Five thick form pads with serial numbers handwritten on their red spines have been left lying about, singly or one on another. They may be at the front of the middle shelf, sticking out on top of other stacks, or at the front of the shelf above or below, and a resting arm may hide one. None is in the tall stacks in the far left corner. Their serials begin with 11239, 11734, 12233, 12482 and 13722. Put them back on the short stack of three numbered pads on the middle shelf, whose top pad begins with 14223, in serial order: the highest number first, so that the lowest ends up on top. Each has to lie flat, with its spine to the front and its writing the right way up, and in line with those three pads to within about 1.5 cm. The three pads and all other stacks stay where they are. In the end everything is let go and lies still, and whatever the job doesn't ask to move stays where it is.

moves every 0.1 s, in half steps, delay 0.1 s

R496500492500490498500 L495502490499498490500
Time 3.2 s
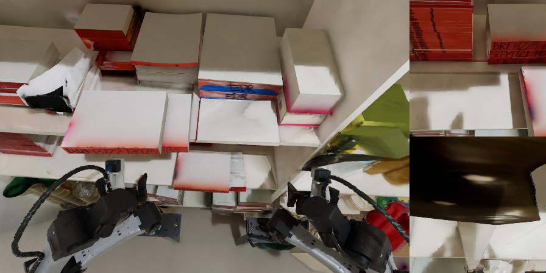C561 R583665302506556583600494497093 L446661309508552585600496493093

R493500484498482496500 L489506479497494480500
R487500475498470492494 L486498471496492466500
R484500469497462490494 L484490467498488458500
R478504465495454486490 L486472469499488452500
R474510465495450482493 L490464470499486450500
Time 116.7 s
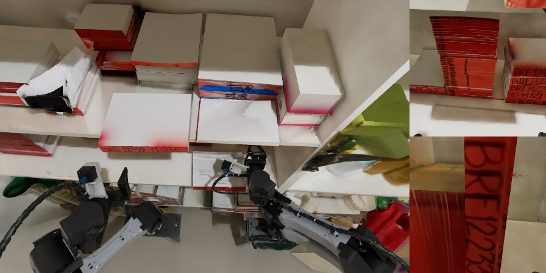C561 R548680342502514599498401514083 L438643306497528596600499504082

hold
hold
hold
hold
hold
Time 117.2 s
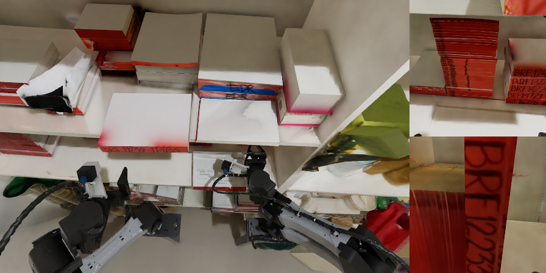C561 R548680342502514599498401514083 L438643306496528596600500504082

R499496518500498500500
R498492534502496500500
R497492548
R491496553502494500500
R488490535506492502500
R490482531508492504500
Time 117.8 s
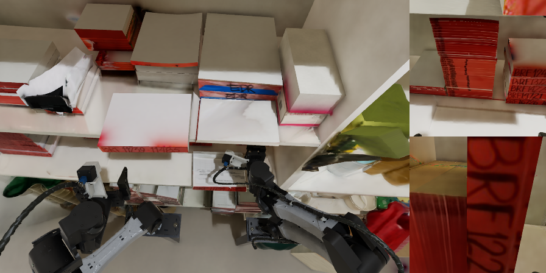C561 R550681350503518598497402518083 L438643306496528596600500504082

R492480528508494504500
R496488532506496500500
R496494528504496500488
R495496522504496500488
R495496520504496500493
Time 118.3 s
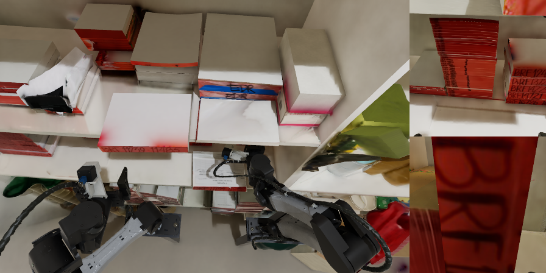C561 R549680356501515599499401515071 L438643306496528596600500504082

R497496514
R499498514502498498486
R499498516502500498487
R499500514502500498493
R498502508
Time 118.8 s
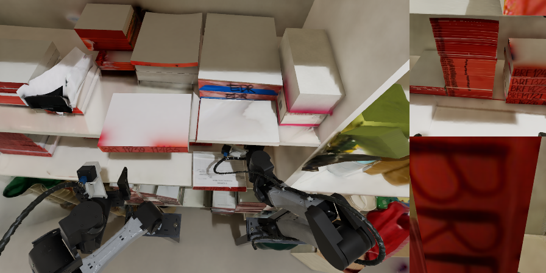C561 R549679358501515599499401515058 L438643306496528596600500504082

hold
hold
hold
hold
R502504502
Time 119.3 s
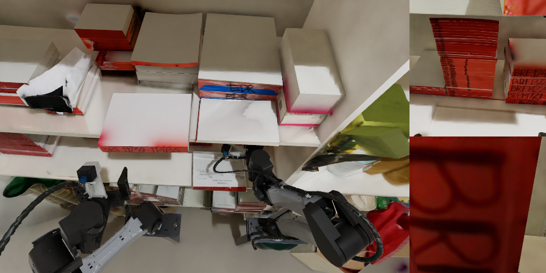C561 R548679359501514599499401514058 L438643306496528596600500504082

R502504500
R502504500
R500504498
R500504498
R502504498
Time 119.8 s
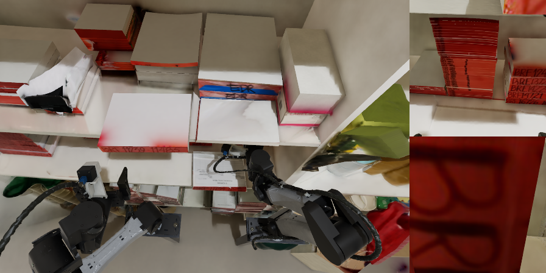C561 R549679359501513599498401513058 L438643306496528596600500504082

R502504498
R502504498
R502504498
R502504498
R502504498
R502504498
R502504498
R500504498
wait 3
R500492500498500500482
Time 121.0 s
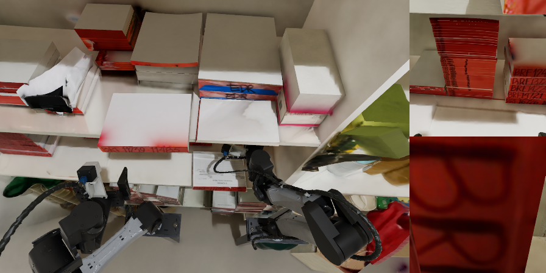C561 R549679359501514599498401514058 L438643306496528596600500504082

R500484500498500500482
R500474500500500502460
R498472502498500502460
R496478506500500500462
R496484506500500498463
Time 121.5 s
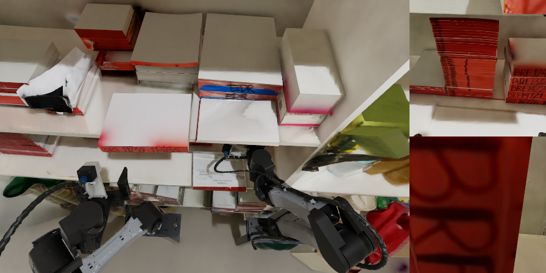C561 R549678358500515599500401515037 L438643306496528596600500504082

R496466500508500498463
R494448496516500497490
R495428488524500499490
R497410482532500498490
R495410482534500500465
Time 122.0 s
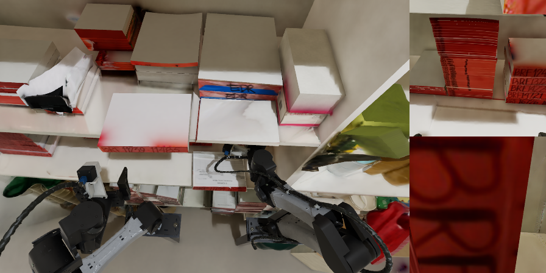C561 R549676357500514599499401514035 L438643306496528596600500504082

R497402484538502504465
R498402494536502508465
R498402498537502510490
R498402500535502512490
R498402500535502512490
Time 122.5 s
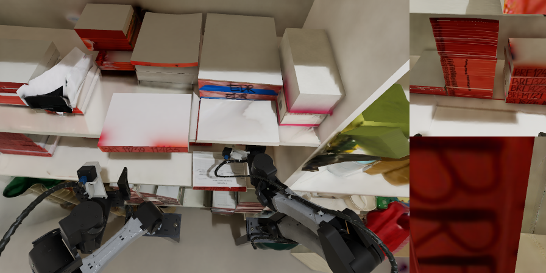C561 R549676355500513599495401513035 L438643306496528596600500504082

R498402500535502512490
R498402502535502514490
R500404502535502514490
R500406504535502516490
R498410504533502518490
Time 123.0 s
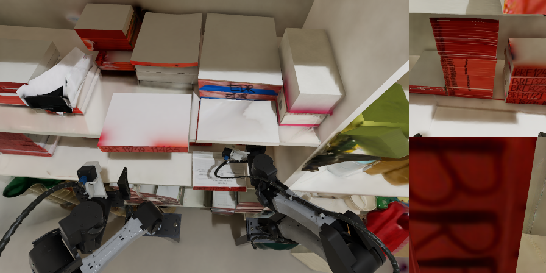C561 R549675354500512599491401512035 L438643306496528596600500504082

R498412506533502520490
R498416506531500520490
R498416506531500520490
R498420506531500520490
R500428504529500518490
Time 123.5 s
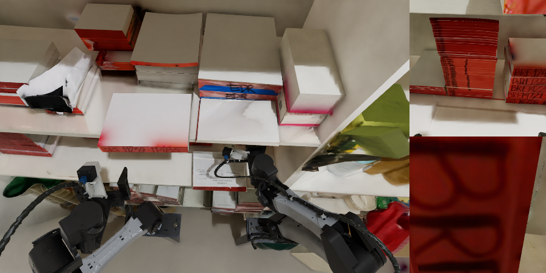C561 R549671354500508600493401508035 L438643306496528596600500504082

R500442502523500515490
R502458500517500511490
R500472500513500509490
R500480500510500507490
R498482500508500506490
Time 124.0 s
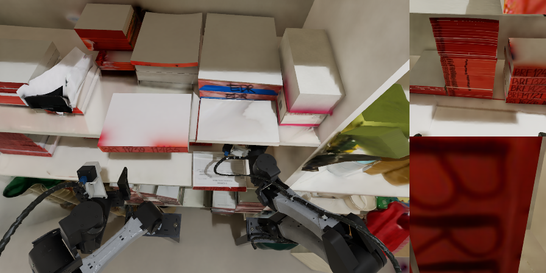C561 R549666355500502600497400502034 L438643306496528596600500504082

R500484500508500506490
R500486500508500506490
R500486500506500506490
R498486500506498506490
R498486500506498504490
R498486500506498504490
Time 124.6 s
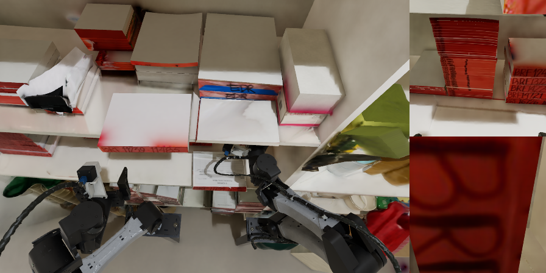C561 R549665355501501600498400501034 L438643306496528596600500504082

R474488501506498504490
R452488505504498506490
R426490506502496506490
R414482505504496508490
R428472504507500510490
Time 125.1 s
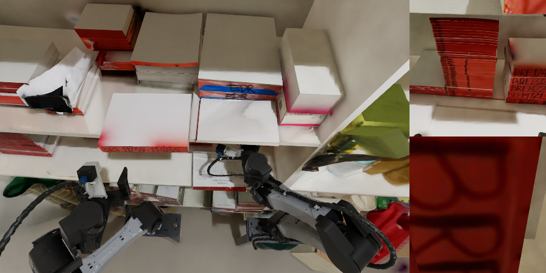C561 R538669356496506600495400506034 L438643306496528596600500504082

R436472501509504510490
R440476501507508510490
R436486499504510506490
R454490498504508506490
R452494495502508504490
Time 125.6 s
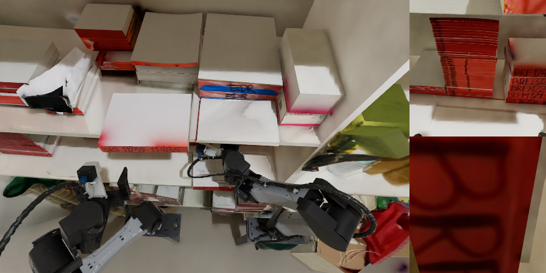C561 R521668356493505600496400504034 L438643306496528596600500504082

R448498495502510502490
R434500496502510500490
R448502495500506500490
R447506491500504496490
R447508491500508494490
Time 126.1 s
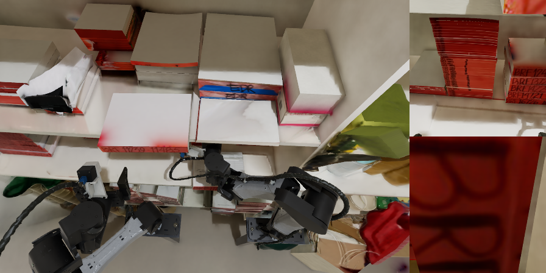C561 R507667355493503600497400503034 L438643306496528596600500504082

R435514491500508492490
R447516491497506490490
R445518487499502488490
R445518487499504486490
R441520489499506484490
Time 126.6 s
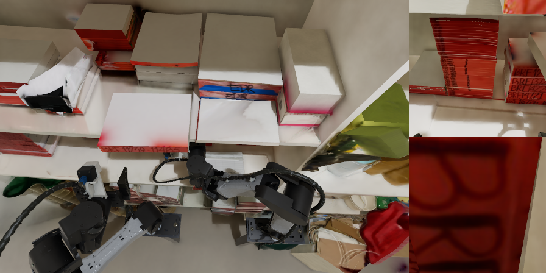C561 R494667354495501600498400501034 L438643306496528596600500504082

R442526495495504484490
R454528500493504484490
R466532506491504484490
R487536515487506483490
R497538518487504483490
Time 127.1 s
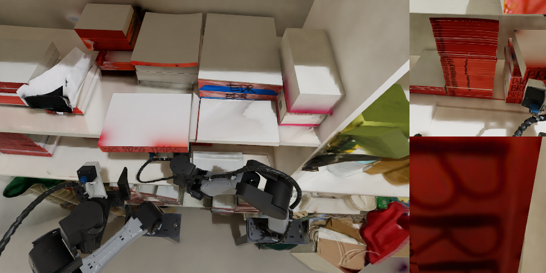C561 R483667355496500600501400500034 L438643306496528596600500504082

R503540518485502483490
R503538518487500483490
R505538516487500481490
R503532516487500485490
R501526516489500487490
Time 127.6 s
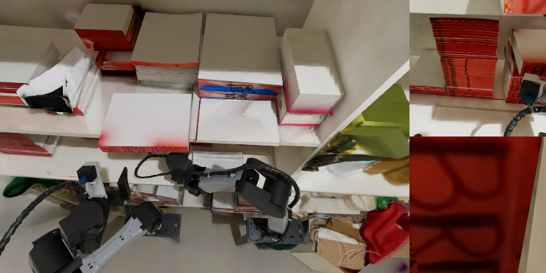C561 R483667358497502600502400502034 L438643306496528596600500504082

R501524512489498487490
R502526508491498486490
R504532504491500484490
R504530502491500482490
R506530500491500482490
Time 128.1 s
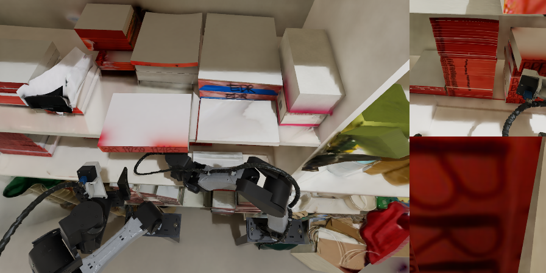C561 R482666359496503600504400503034 L438643306496528596600500504082

R506530500491500482490
R506528500491500484490
R506522500493502486490
R506516500495502490490
R506508500498502494490
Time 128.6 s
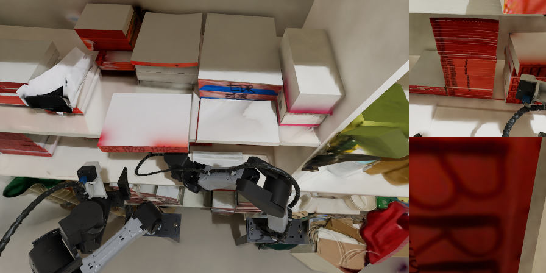C561 R482669360495507600498400506034 L438643306496528596600500504082

R504504500
R504502500
R504500500
hold
R504514500
R504530500498502498490
R506542498496500492490
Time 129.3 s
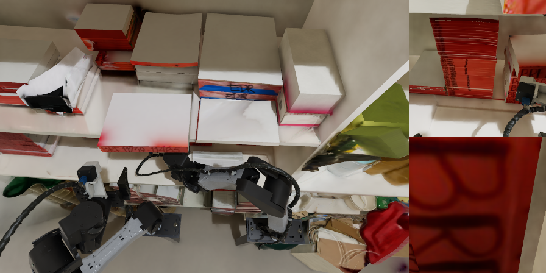C561 R482671360496508600496400507034 L438643306496528596600500504082

R508552498493500488490
R510558495491500482490
R510566495489500479490
R510568495489500477490
R510566495489500477490
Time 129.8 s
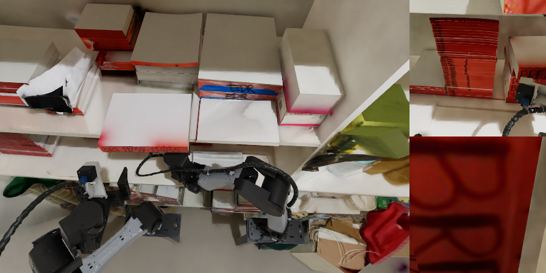C561 R482672360496507600498400507034 L438643306496528596600500504082

R510566495489500475490
R510564493489500475490
R510564493489500473490
R510564493489500473490
R510564493489500473490
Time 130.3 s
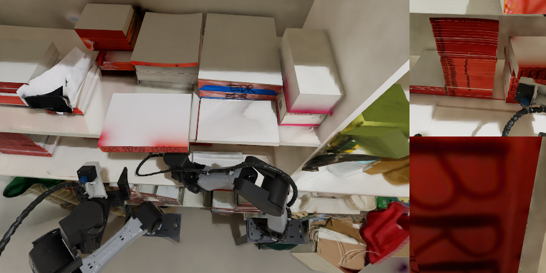C561 R482672360496507600500400507034 L438643306496528596600500504082

R510558495491500476518
R508552496493500480518
R506536498495500488540
R500510500502500502527
R498512500500498502515
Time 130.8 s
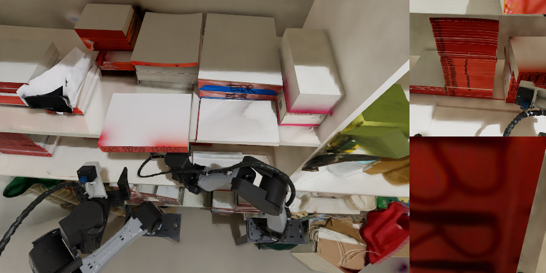C561 R483673360497506600497400506069 L438643306496528596600500504082

R498520500
R496530498494496492500
R496536498493496490500
R496536498493496488500
R496538498491496488500
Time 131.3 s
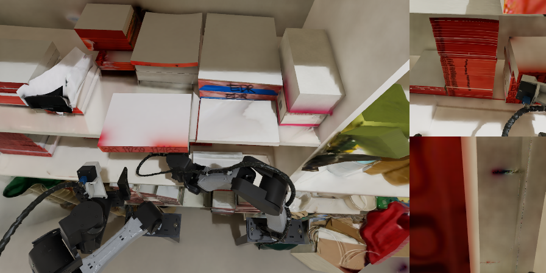C561 R483671360497503600502400503077 L438643306496528596600500504082

R496538498491496488500
R496534498493496490500
R498524498494498494500
R498514500
hold
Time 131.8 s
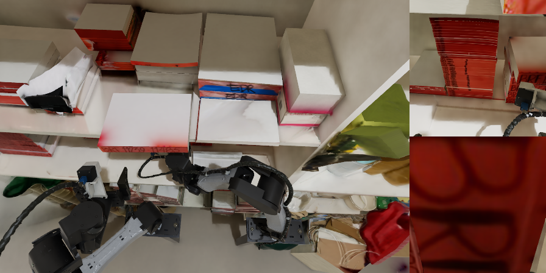C561 R483676359497507600496400507077 L438643306496528596600500504082

R498496500
R498494500
R498492500
R498492500
R498492500
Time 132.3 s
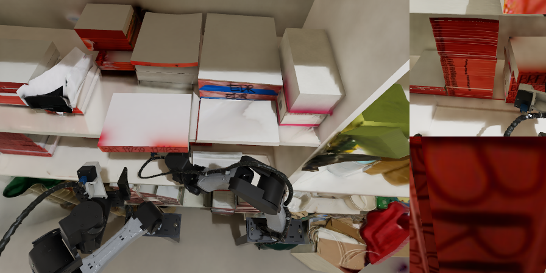C561 R483676359496508600496400508077 L438643306496528596600500504082

R500492500
R500492500
R500492502
R500492500
R500492500
R498492500
R500494502
R500494502
R500496500
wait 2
R505496474498504508500
R509498447495508516500
R513492435492514528500
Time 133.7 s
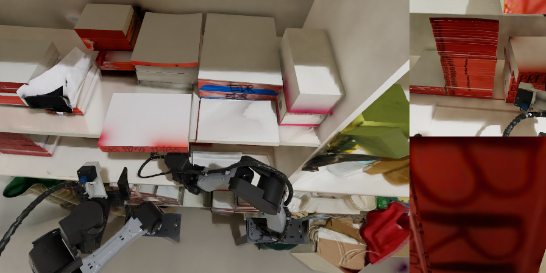C561 R483676358498508600500400508077 L438643306496528596600500504082

R514484431490516539500
R523488449490518537500
R526494467490520533500
R523502483494520568500
R517506489498522604500
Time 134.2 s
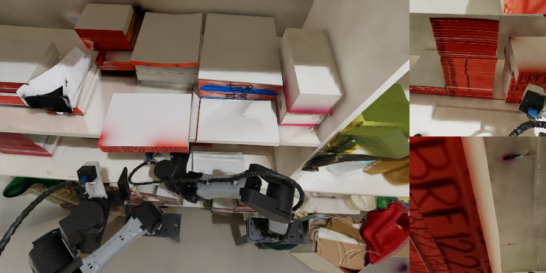C561 R484673349504513599526404512077 L438643306496528596600500504082

R514504491503522636500
R510496491506522654500
R508492492507524664500
R506492492509524668500
R504498506505518630500
